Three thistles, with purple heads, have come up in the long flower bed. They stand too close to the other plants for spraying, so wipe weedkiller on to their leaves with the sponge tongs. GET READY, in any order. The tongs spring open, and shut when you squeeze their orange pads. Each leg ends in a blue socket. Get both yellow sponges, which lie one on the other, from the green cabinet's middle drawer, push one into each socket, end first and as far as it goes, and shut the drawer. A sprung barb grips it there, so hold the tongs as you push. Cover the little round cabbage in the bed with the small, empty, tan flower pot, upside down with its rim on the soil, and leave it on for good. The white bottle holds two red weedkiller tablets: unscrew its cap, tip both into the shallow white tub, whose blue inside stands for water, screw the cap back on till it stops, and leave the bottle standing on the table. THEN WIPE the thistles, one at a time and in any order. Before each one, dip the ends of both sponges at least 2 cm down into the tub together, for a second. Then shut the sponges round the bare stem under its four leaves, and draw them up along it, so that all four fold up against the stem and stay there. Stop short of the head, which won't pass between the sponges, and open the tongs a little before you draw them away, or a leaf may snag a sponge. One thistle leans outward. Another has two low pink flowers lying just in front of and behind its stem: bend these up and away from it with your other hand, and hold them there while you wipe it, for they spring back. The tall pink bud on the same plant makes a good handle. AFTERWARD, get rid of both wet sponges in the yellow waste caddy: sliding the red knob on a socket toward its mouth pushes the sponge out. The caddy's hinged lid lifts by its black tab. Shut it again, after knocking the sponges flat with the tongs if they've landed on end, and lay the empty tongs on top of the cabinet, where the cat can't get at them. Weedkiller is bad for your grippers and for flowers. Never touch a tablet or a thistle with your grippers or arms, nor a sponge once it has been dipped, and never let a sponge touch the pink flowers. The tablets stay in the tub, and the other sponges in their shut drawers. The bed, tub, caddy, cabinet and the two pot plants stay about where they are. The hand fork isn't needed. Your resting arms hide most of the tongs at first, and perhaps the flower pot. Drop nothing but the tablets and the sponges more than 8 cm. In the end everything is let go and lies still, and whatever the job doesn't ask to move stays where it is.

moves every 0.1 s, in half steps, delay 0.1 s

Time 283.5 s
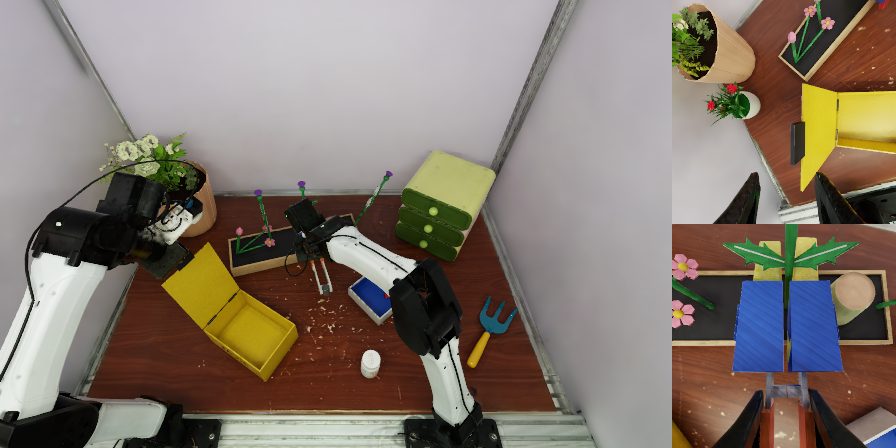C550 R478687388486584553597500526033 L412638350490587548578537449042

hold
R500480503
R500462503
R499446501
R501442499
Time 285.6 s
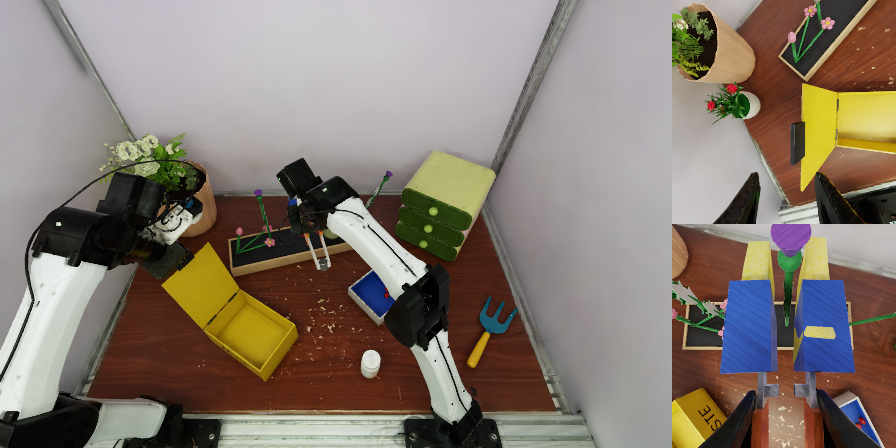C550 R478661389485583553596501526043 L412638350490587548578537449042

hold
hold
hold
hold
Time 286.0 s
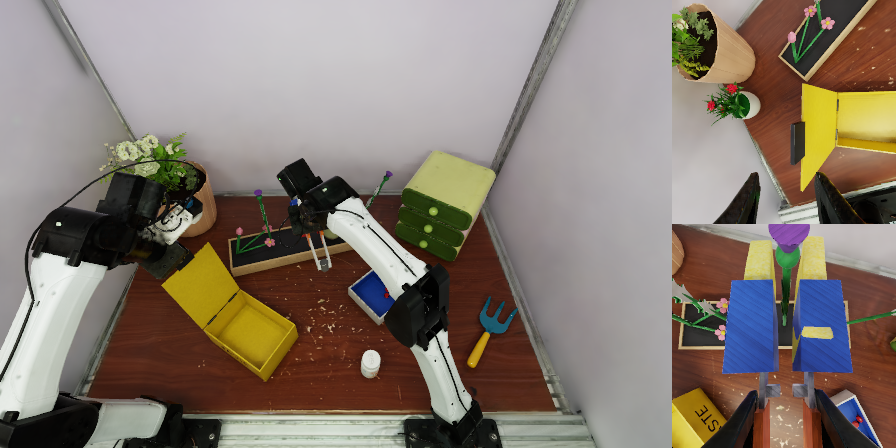C550 R479661389486583553597500526041 L412638350490587548578537449042

hold
R503500480
R508500459
R508496462
R507468458507500507500
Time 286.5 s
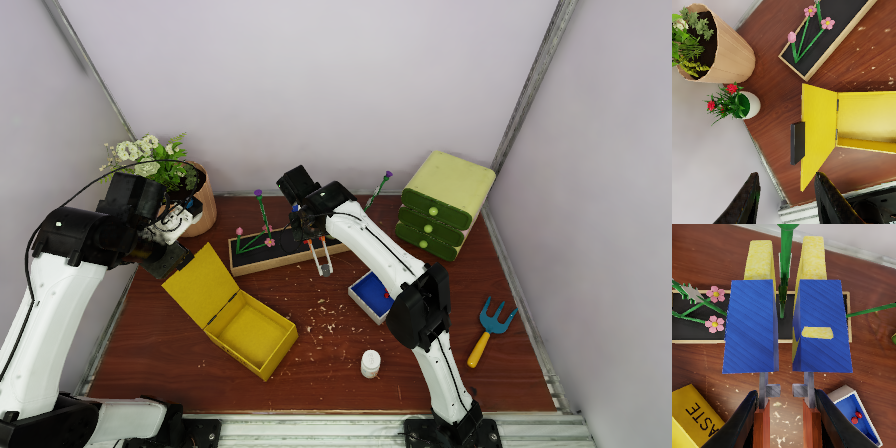C550 R480667386490586550596497526041 L412638350490587548578537449042

R506444466512502513500
R512448464511502512500
R506452475511502512500
R503462480510502510500
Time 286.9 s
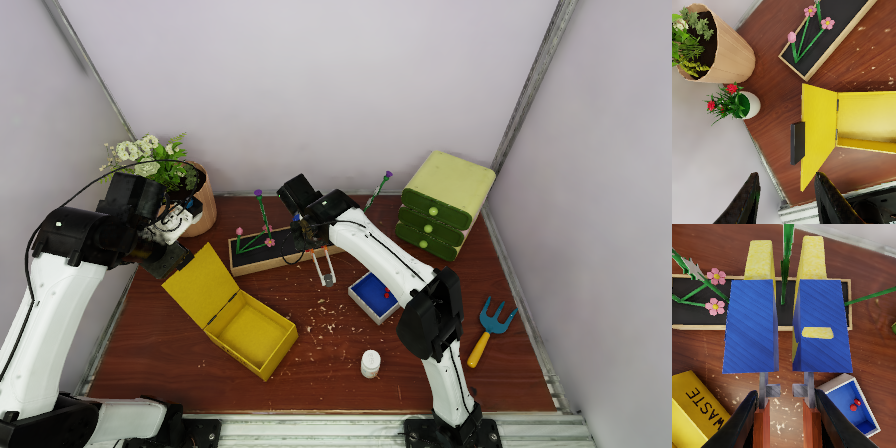C550 R481665380488586550596497527041 L412638350490587548578537449042

R503470480508502509500
R506472478507502507500
R506468478507502507500
R506462478508502509500
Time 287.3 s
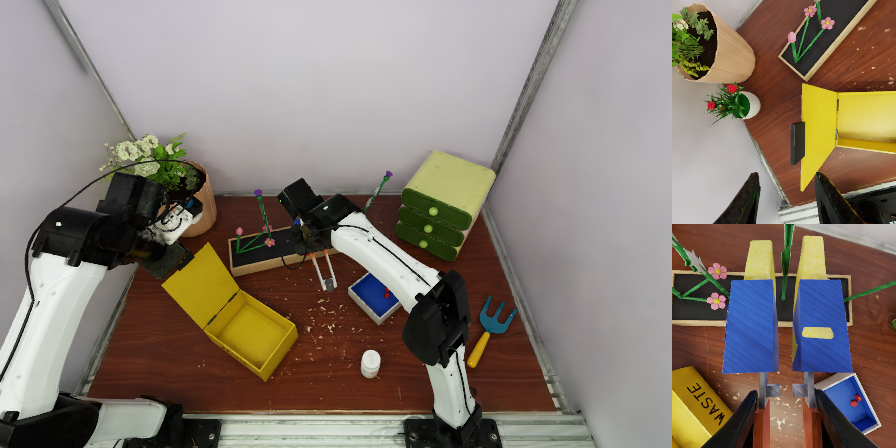C550 R481666378489586550596497527041 L412638350490587548578537449042

R506462478508502509500
R506466480508502509500
R505468487508502509500
R504470493507502507500
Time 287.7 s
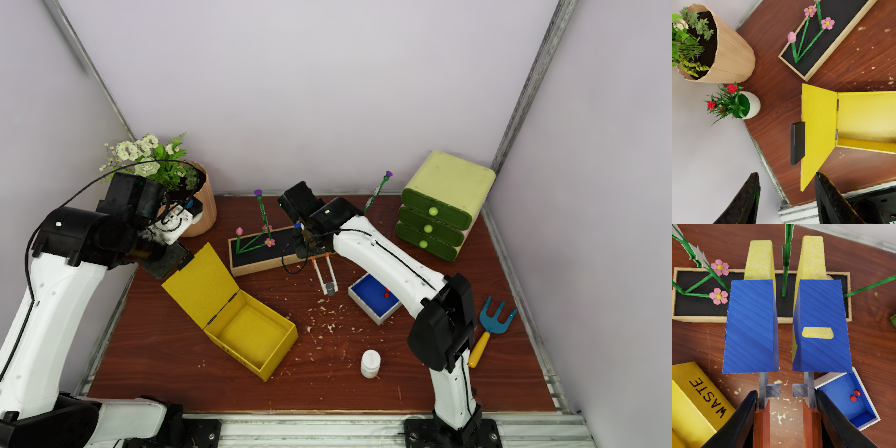C550 R482665375488586551596497527041 L412638350490587548578537449042

R503470494507502507500
R503470494507502507500
R503470494505502509500
R503472494505502509500
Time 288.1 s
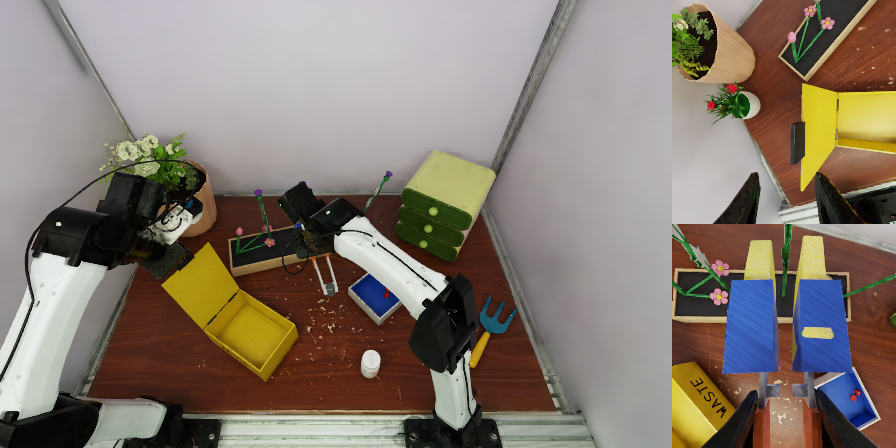C550 R482663375488585552596498526041 L412638350490587548578537449042

R500480497504500504500
R499492499
R497504500
R499508501
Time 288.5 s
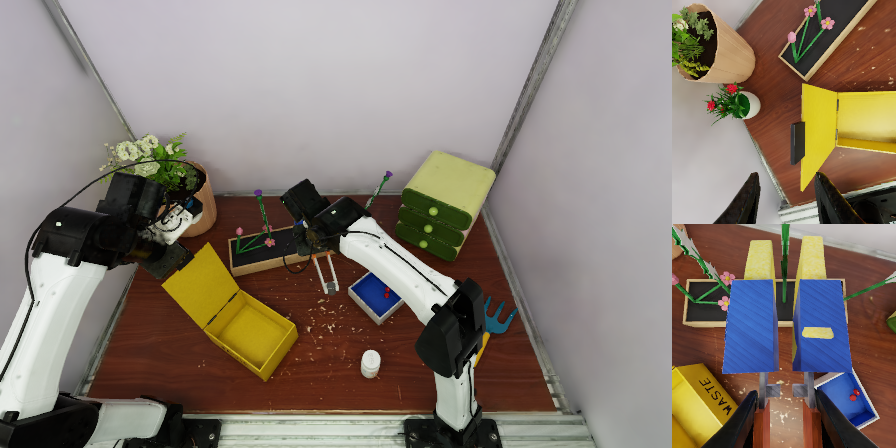C550 R482660374486583554597500526041 L412638350490587548578537449042

R499508501
R499506501
R499506501
R499506501
R499506501
R499506501
R499506501
R500506494499500499460
R502506487499500499460
R492504474491502514469
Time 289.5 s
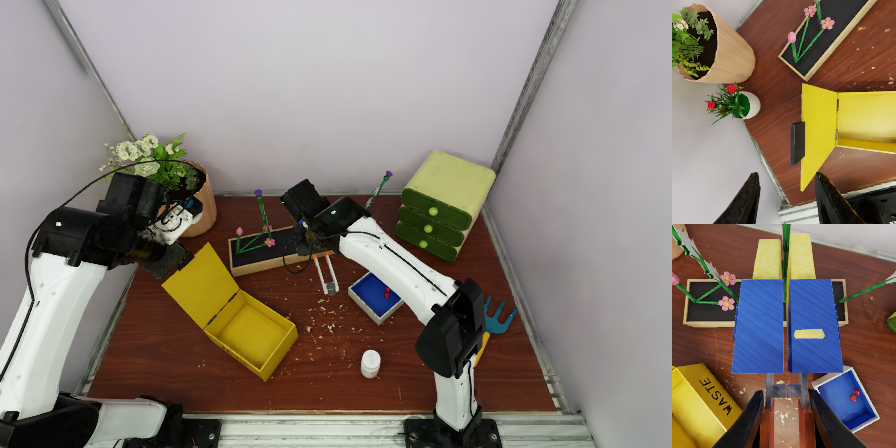C550 R482660374486583553597500526033 L412638350490587548578537449042

R485500464485506528469
R477488456481508543469
R471472450479510553490
R467464448476510559490
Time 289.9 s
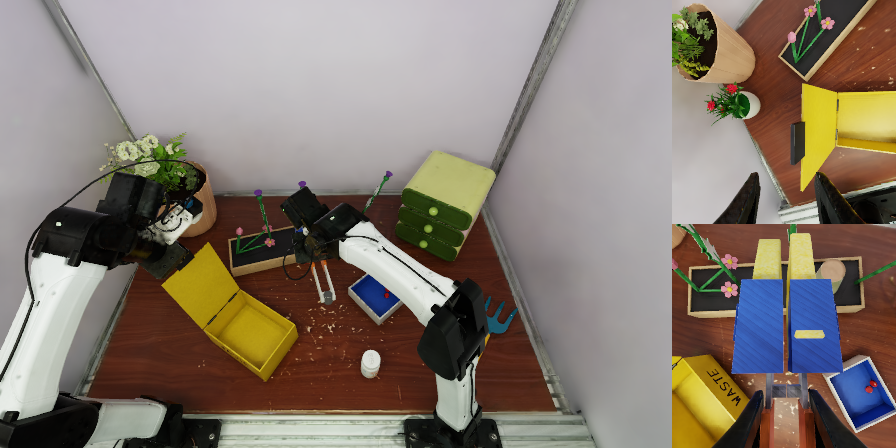C550 R480664369478586546597512523033 L412638350490587548578537449042

R466464450473510559490
R463470450469510557490
R462474448468508556490
R463474447465508556490
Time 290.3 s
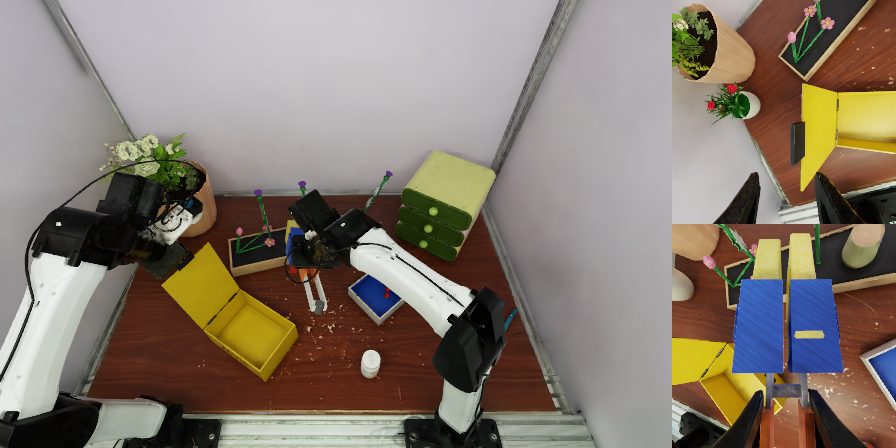C550 R475663361461585536592537514033 L412638350490587548578537449042

R463472447463508554490
R462466448462506556490
R460462447461504554490
R462462445459502553490
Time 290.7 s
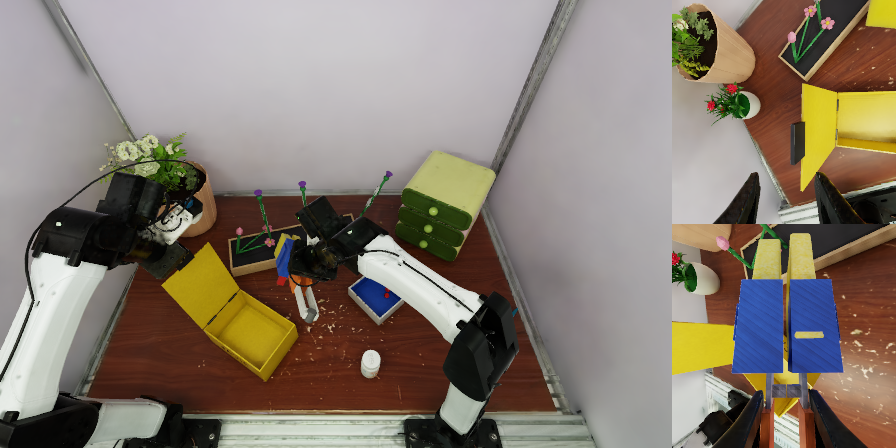C550 R471663354445580523583556501033 L412638350490587548578537449042

R460460444458500551490
R460460444456498550490
R460458441454498550490
R460456441452496548490
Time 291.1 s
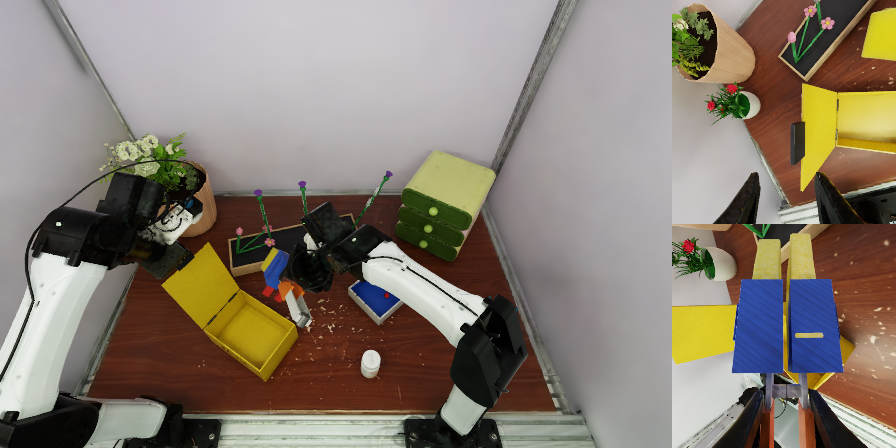C550 R466663347431572509571569486033 L412638350490587548578537449042

R462454440454494547490
R462450440452490546490 L522498479503506511500
R463450438451488544490 L542496460507514521500
R470448443455488540490 L552498439511514520500
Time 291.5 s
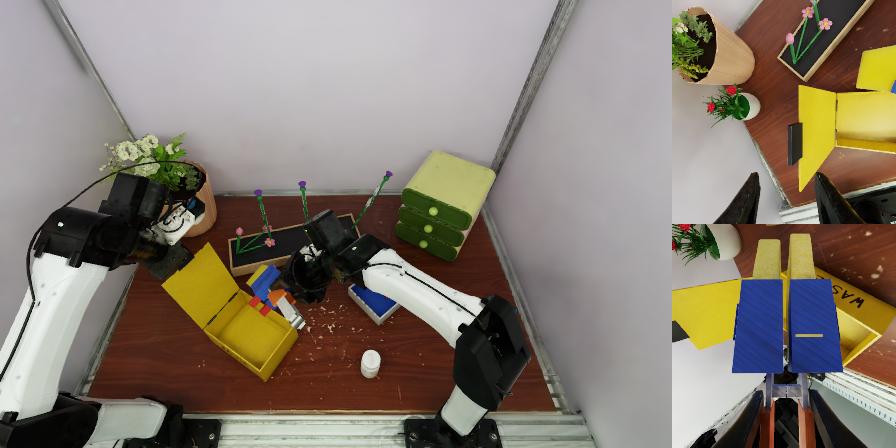C550 R461663340421561494559574468033 L417638349490587549573540444042

R474452447460486536490 L538500427517504512500
R476452449464486532490 L527500427521496505500
R481454457473486526490 L512498449518490502500
R484462457475484523490 L511504454520490498491
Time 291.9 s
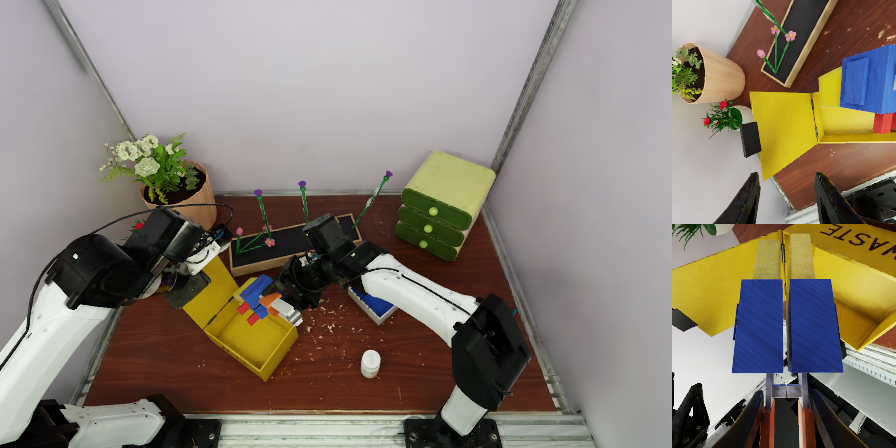C550 R458661336415550483552573456033 L428638336494583556564546439042

R484472457474484522490 L514514451524490493491
R483482456471482522490 L523520437527496491495
R487484463477484516490 L508506459524492488500
R486498474484486515490 L505510468527490485494
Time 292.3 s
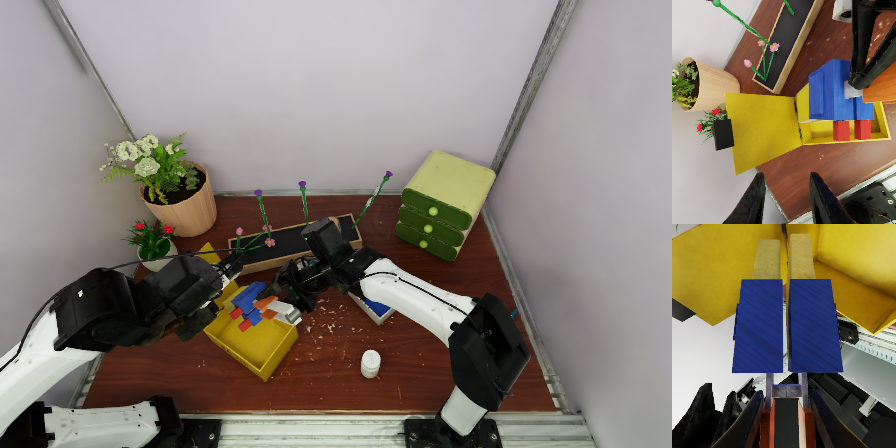C550 R456660332413542476548572450033 L434642325501578563562549438033

R486518483490488512490 L508522468530494482494
R488530487491490508490 L518526464529500484500
R490532487493490507490 L521528469532502481500
R493522487496490507490 L525530477536504480500
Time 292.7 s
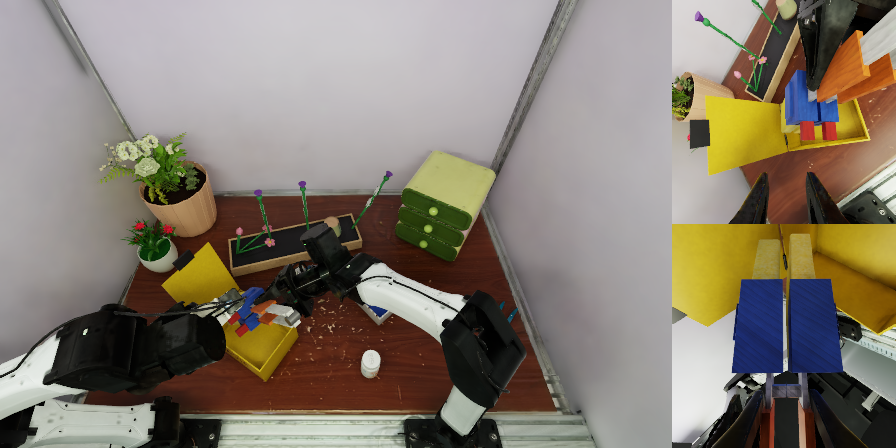C550 R454664332412540474548571448033 L437647318510571570562551440028

R496510487497490508490 L520528483533504482500
R497512486497490508490 L520526489534504487500
R499516484496490507490 L520520498534504489500
R499518484496490507490 L517522498531506495500
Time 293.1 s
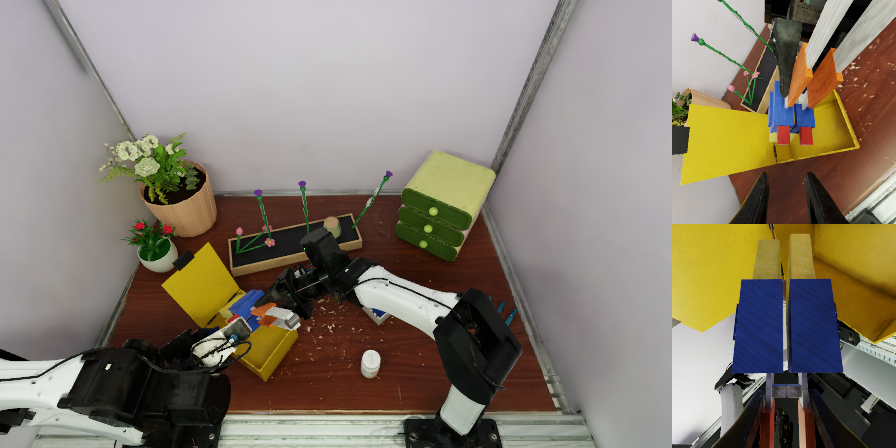C550 R454667332412540475547572449033 L442656312518562576557557440028

R499514484496490507490 L513512502526504495500
R497504486496490507490 L510506504526504498500
R499498484496490507490 L508506506524504502500
R499494484496490507490 L507508507524504505500
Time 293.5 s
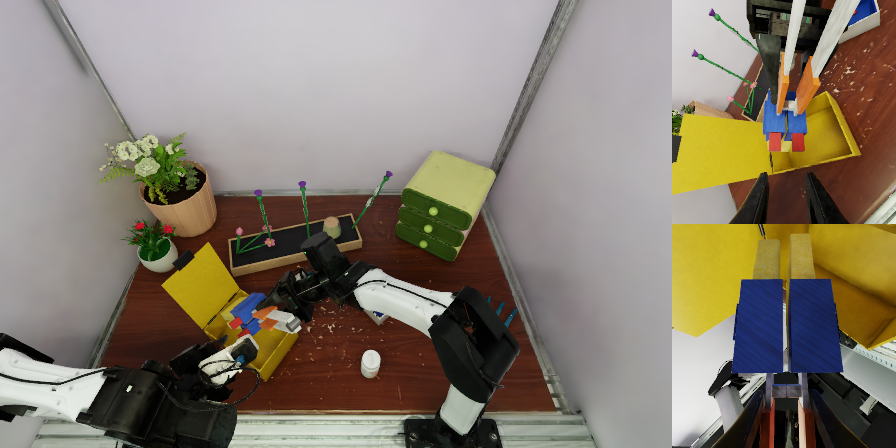C550 R454669332412540475547572449033 L444660311522556580553562442028

R499496484496490507490 L504504507521502505500
R499496484494490506490 L504502507521502505500
R500496483494490506490 L504502507520502506500
R499498484494492506490 L503504509520502509500
